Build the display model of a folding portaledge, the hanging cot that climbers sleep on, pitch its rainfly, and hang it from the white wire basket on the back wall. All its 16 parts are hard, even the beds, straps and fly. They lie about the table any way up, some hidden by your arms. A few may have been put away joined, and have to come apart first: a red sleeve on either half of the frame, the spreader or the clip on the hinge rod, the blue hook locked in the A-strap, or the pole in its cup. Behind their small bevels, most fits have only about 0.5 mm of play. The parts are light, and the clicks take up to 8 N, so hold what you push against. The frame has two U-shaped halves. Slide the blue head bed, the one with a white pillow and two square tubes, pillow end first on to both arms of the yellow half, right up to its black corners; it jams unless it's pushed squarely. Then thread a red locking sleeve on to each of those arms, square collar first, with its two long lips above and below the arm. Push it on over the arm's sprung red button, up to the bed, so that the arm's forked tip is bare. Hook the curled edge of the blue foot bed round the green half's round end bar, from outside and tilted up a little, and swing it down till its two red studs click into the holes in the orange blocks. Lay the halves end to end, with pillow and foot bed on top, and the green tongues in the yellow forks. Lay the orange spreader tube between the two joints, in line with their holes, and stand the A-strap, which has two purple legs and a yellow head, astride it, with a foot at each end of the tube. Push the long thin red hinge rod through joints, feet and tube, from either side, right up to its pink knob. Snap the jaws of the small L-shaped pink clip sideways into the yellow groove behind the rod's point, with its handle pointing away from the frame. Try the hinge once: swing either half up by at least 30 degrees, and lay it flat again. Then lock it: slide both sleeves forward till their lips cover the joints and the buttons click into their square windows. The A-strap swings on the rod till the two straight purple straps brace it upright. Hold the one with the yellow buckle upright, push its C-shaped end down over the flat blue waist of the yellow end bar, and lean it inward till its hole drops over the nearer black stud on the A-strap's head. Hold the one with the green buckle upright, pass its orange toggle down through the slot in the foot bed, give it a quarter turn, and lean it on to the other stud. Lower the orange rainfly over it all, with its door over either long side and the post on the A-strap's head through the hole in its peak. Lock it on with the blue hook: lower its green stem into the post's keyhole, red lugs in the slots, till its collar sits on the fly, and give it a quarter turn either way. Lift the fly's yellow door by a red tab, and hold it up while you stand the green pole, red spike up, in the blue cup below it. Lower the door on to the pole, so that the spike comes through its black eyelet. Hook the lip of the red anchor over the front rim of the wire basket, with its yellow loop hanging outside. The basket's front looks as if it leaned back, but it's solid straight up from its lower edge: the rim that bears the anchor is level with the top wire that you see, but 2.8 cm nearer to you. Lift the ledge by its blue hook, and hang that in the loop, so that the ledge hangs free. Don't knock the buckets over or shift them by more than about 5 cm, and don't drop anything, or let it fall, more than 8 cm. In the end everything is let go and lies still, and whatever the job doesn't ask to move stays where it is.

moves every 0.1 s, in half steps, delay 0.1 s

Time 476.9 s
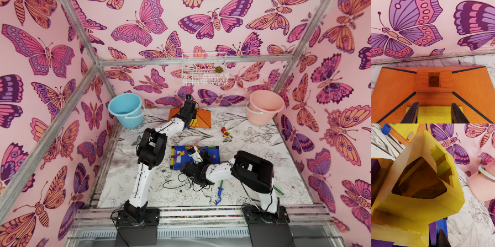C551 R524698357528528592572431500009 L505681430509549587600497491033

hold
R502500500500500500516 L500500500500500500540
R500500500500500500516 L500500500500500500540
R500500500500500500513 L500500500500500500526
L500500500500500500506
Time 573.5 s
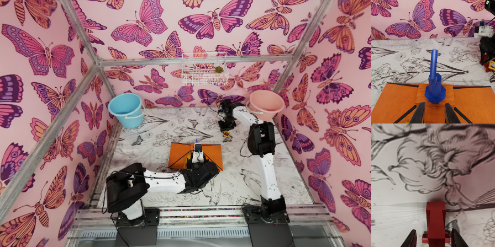C551 R561709406495599512597502526034 L512674350501524597600499500020

R501498504
hold
hold
hold
R500498500500500500466
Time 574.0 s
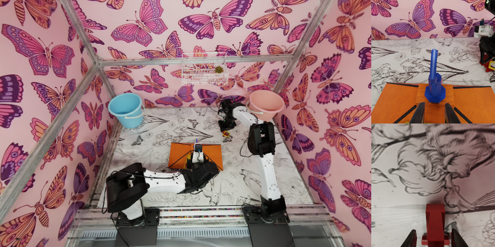C551 R561709407495599513596502526034 L512674350501524597600499499020

R500498500500500500466
R500498500500500500486
R500498500500500500490
R500498500500500500490
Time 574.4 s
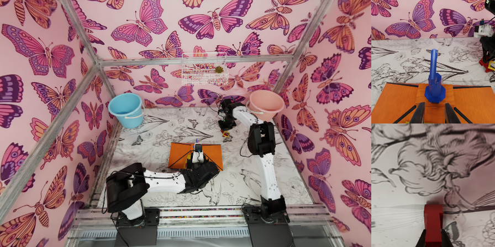C551 R561709407494599513596502526012 L512674350501524597600499499020

R500498500500500500490
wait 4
R502476502
R505452505502500500490
R496426503510502500490
R487414496516502501490
R476406482527506501490
R469382483541508505490
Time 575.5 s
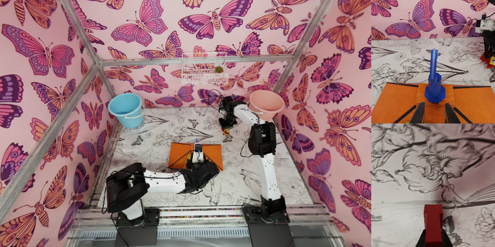C551 R562704406494599514597502526012 L512674350501524597600499499020

R456364494556510506490
R449356509565512509490
R452364517567514508490
R458374516565516509490
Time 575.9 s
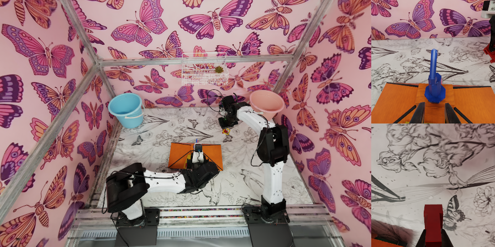C551 R557689400493594532597499524012 L512674350501524597600499499020

R460376515563516509490
R460370515563516511490
R457360520565518511490
R457354520567518512490
